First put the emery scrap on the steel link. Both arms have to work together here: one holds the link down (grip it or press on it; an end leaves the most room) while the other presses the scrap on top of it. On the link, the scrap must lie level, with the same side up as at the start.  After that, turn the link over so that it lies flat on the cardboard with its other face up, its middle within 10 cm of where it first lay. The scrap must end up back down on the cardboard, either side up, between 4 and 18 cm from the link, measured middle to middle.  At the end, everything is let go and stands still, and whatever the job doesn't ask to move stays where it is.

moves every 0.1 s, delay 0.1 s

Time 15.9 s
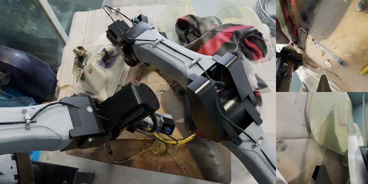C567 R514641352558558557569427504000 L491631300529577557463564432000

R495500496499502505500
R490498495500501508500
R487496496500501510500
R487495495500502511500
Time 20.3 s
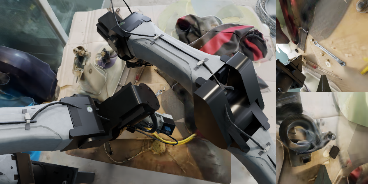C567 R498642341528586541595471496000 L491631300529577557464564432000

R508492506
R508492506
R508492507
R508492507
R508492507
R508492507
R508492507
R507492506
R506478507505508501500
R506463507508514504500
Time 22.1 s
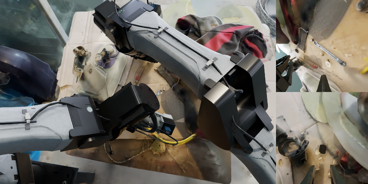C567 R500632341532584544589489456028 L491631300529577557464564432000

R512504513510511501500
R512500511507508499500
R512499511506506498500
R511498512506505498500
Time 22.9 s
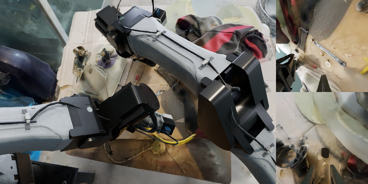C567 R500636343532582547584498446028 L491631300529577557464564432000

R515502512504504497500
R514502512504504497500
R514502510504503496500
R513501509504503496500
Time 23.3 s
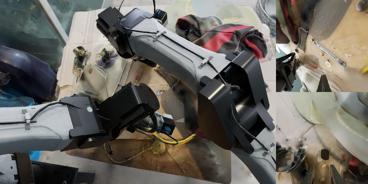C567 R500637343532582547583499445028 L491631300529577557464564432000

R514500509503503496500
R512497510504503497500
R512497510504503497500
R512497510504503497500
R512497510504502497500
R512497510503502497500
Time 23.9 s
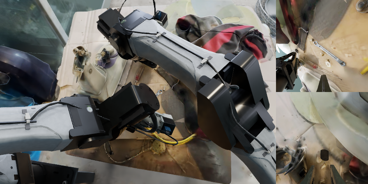C567 R501638344533582547583499444028 L491631300529577557464564432000

R512496507502502496500
R509495507502502497500
R508495506503501497500
R506495507503501498500
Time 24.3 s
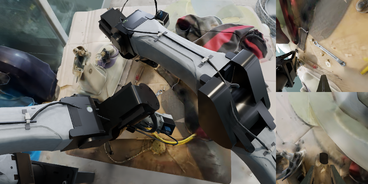C567 R502638344534581547583499444028 L491631300529577557464564432000

R507495506502501497500
R507495506502501498500
R507495506502501498500
R507495506502501498500
R507495506502501498500
R507495506502501498500
R507495506502501498500
R507495506502501498500
R506495506502501498500
R504496504
R501496503
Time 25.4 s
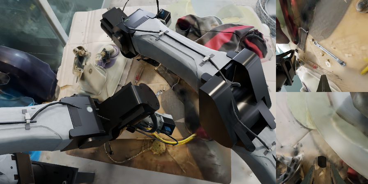C567 R504638345535580548582498442028 L491631300529577557464564432000

R499497502
R499497502
R499497502
R498497502
R499497501
R499497502
R499497502
R499497501
R499497502
R499497501
R502503506
R504507509
R504508509
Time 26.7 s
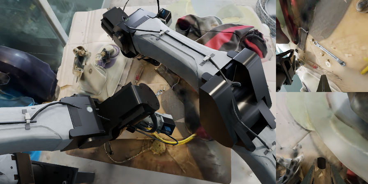C567 R504638346536580548582499442028 L491631300529577557464564432000

R503511506
R500514502
R498516500
R499520498498499498500
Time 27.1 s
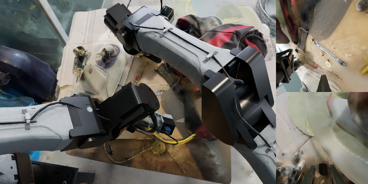C567 R505638348535579550581501441028 L491631300529577557464564432000

R500522496498499497500
R501525495497499497500
R501522495497499497494
R500518496497498497494
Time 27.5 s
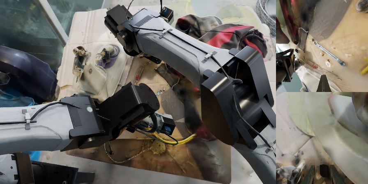C567 R505639349535579550581502441026 L491631300529577557464564432000

R500516496497498497488
R501516496497499497488
R501515496497499497490
R501514496497499497493
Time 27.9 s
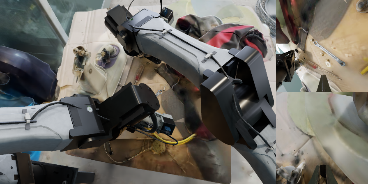C567 R505639349535579550581502441010 L491631300529577557464564432000

R501513497497499497495
R501512497497499497500
R500512497497499497500
R500511498498499498500
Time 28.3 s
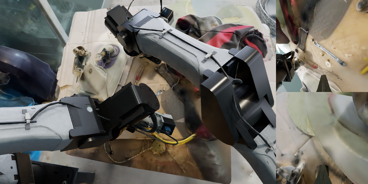C567 R505639348535579550581501441000 L491631300529577557464564432000

R499510500
R499511499
R499511499
R499511499
R499511499
R499511499
R499510499
R499510499
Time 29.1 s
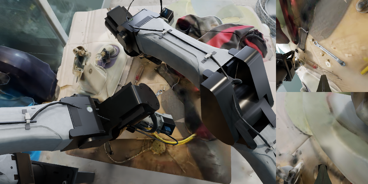C567 R505640348535579549581500441000 L491631300529577557464564432000

R499506500
R498505500
R498505500
R498504500
R499504500
R498504500
R498504500
R499504500
R499504499
R499505499
R499505499
R499505499499499499527
R499505499499499499527
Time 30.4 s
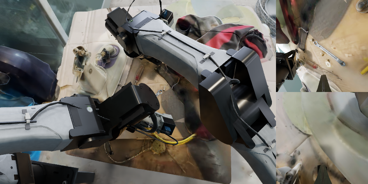C567 R506641348536579549581499442006 L491631300529577557464564432000

R498505499499499500515
R498505499
R498505499
R498505499
R498508498
R497511498498499500500
R497513497497499500500
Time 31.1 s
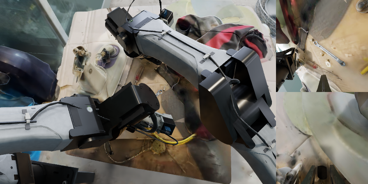C567 R505641348536579550581499442027 L491631300529577557464564432000

R497515496496499500500
R497516496496499501500
R497514496496499501500
R497514496496499501500
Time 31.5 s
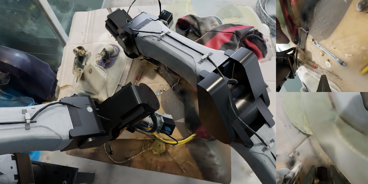C567 R505642348536579549581499442027 L491631300529577557464564432000

R497514496496499501500
R497514496496499501500
R497513496496499501500
R497513496496499501500
R497513495496499501500
R498513495496499501500
R498513495496499501500
R498513495496499501500
R498513495496499501500
R498513495496499501500
R498513495496499501500
R498513495496499500500
R499512495497499500500
R499512495497499500500
R499512495497499500500
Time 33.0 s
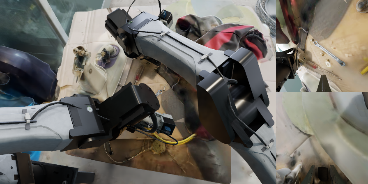C567 R505642349536579550581499442027 L491631300529577557464564432000

R500512495496499500500
R500512495496499500500
R500512494496499500500
R500512494496499500500
R500512494496499499500
R500512494496499500500
R500512495496499500500
R497512493496499499500
R495513492496498499500
R496513493496498500494
R498513493496499500494
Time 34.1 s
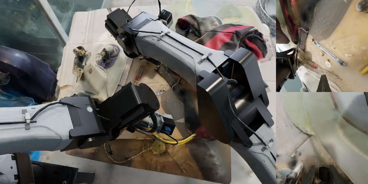C567 R505642349536579550581500442025 L491631300529577557464564432000

R498513492496499499488
R499513492496499499488
R500512492496499499491
R500513492496499498492
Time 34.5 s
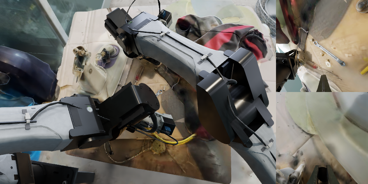C567 R504642349535579550582501442015 L491631300529577557464564432000

R500513492496499498495
R500513492496499498495
R500513492496499498504
R500513492496499498500
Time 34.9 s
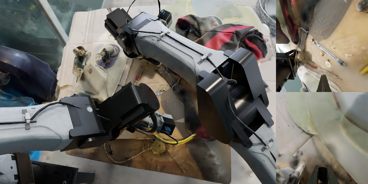C567 R504642349535579550582501442015 L491631300529577557464564432000

R500512492496499499500
R500512493496499499500
R500512492496499499500
R500512492496499499500
R500512492496499499500
R500512492496499499500
R500512492496499499500
R500512492496499499500
R500512492496499499500
R500512492496499499500
R500512492496499499500
R498498493498499500500
R495483493500498502500
R493473494501498503500
R491461489501492503500
R488448484502486504500
R488442484503485504500
R489438487505481504500
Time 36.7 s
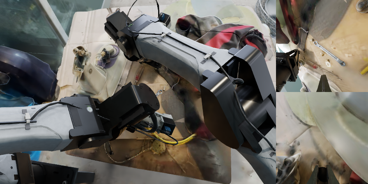C567 R503641343531582548586497449015 L491631300529577557464564432000

R492435491508478504500
R497438490508475502500
R498443488507473501500
R498449486506472501500
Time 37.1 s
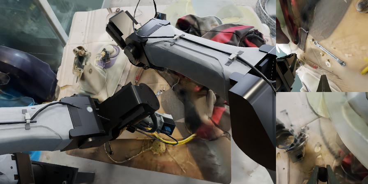C567 R501635338517584552595500470015 L491631300529577557464564432000

R498453486506472501500
R498454487506472501500
R498454488507472502500
R498456489508472503500
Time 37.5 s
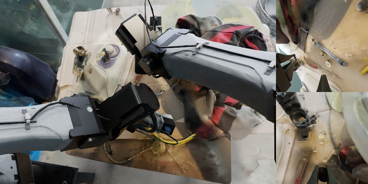C567 R500633331501585552600500499015 L491631300529577557464564432000

R499457489508473503500
R501459491507473503500
R501461492508473504500
R500462493508473505500
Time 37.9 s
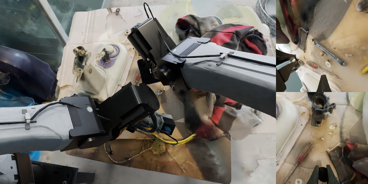C567 R499631324484586549596502528015 L491631300529577557464564432000

R500463491508473505500
R499464491508472505500
R498464492509472506500
R497465492509472507500
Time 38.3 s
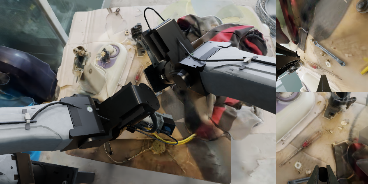C567 R500631319470586540585505553015 L491631300529577557464564432000

R497466492509472507500
R497466491509472507500
R497466491510472507500
R498467490510472507500
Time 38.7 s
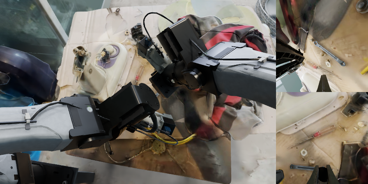C567 R500632314457585529566509574015 L491631300529577557464564432000

R499469489509472507500
R499477491509475507500 L502507499
R498483495509479506500 L503513498
R498486497509484505500 L502516497
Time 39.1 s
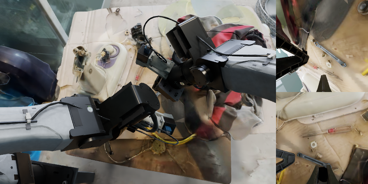C567 R499632309447583516544511589015 L492631300530576557464564432000

R499490502508490504500 L499518495499501503500
R500494505506495503500 L497516495499500503500
R501495507505499503500 L496516494499500503500
R501494508505501502500 L495515495
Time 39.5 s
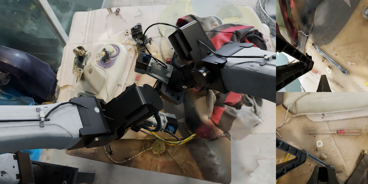C567 R498634307443581511532510594015 L493633301530576557465565432000

R502492509506501502500 L495515494
R502492509506502502500 L494516493499500503500
R502493509505502502500 L493516493499500503500
R502491509505502502500 L493514494499500503500
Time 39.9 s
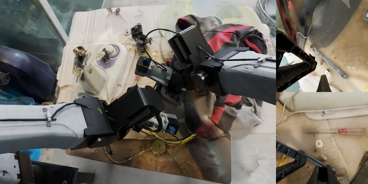C567 R498637307443581511532510594015 L494635301531576557465565432000

R502488509505502502500 L493512494499500503500
R502484509505502502500 L493510494
R501483510505502502500 L493510494
R501483510505502502500 L493510494
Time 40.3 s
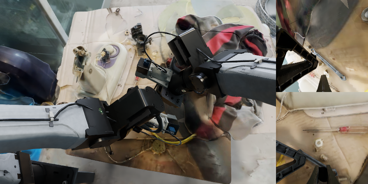C567 R498638307443581511532510594015 L494636301530576557465565432000

R501483510505502502500 L493510494
R501483510505502502500 L493510494
R501483510505502502500 L493510494
R501483510505502502500 L494508496
R500483509505501502500 L497504498
R499484507505501502500
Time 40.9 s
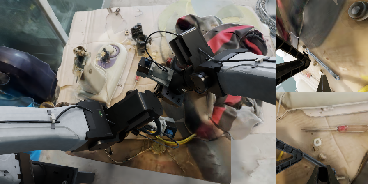C567 R499638308443581511533510594015 L493638300529578556463563432000

R498486506505501502500
R498489505504501501500
R499491504
R500492503
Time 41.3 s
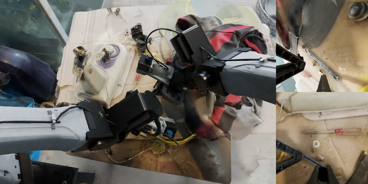C567 R499636309442580513533508594015 L493638299529578556463563432000

R499492503
R499492503
R500492503
R500492503
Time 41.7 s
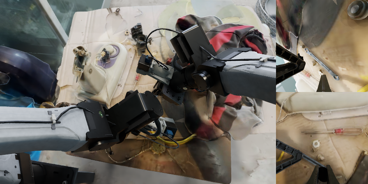C567 R499636309442580513533508594015 L493638299529577556463563432000

R499492503
R499492503
R500492503
R500492503
R499492503 L500502499
R500492503 L500505499
R499496503 L499508499
R499499504 L499508499
R500504503 L499508499
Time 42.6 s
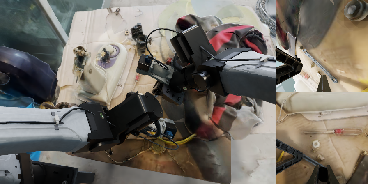C567 R499636309441580514533508594015 L493640299529577556463563432000

R501508501 L500508499
R502512499 L499504499
R503515498 L498503499
R504518497 L498503498
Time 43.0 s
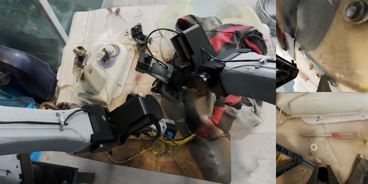C567 R498635310440578517533505594015 L493641299530576557464564432000

R505520496498501497500 L498503498
R505521495497500497500 L498503498
R505520496498500497500 L498503498
R504516497 L498503498
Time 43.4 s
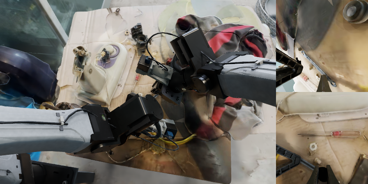C567 R498638310440578516533505594015 L493641299530576557464564432000

R504513497498501498500 L498503498
R504510498 L498502498
R504511497 L498502499
R504511497498501498500 L498502499
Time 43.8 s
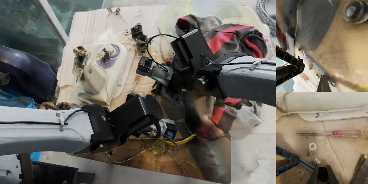C567 R498639310440578516532505594015 L493641299529577557464564432000

R504511497498501498500 L498502499
R503510497498501498500 L498502499
R503510497498501498500 L498502499
R503510497498501498500 L498502499
R503510497498501498500 L498502499
R503510497498501498500 L499502499
R503510497
R503507498
R501503499
R501502500
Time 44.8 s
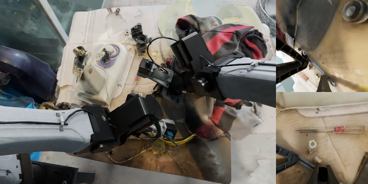C567 R499641309441579516533506594015 L493641299529577557464564432000

R501502500
R501502500
hold
R501502500
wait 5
R501503500 L499502499
R502505499 L499504498
R502506499 L499505498
R503508499 L497506498
R504508498 L497507498
